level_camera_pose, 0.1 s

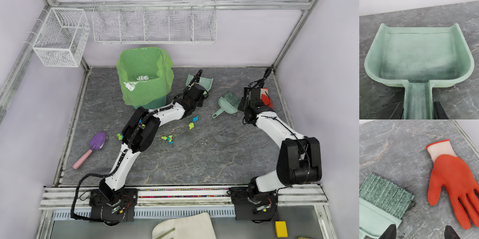R 350 814 534, 31 68 66, 91 -1 -41, 50. L 93 873 626, 22 60 77, 97 -4 -25, 26. Camera 935, 1 88 48, 100 -1 0
R587703383531568566591499459050 L523718407522560577597496475026

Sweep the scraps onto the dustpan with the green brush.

L523728406520560578597500476000
